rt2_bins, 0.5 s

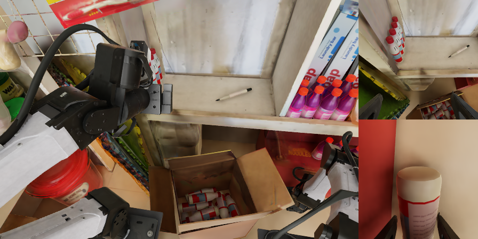R 324 -350 25, 34 0 -94, -93 -12 -34, 52. L 275 172 706, 84 0 -55, -1 -100 -1, 92. Camera -85 1 1038, 63 19 -75, 18 -98 -10

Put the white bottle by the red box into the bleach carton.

0 128 128 128 130 128 127 169 128 128 128 128 128 128 0
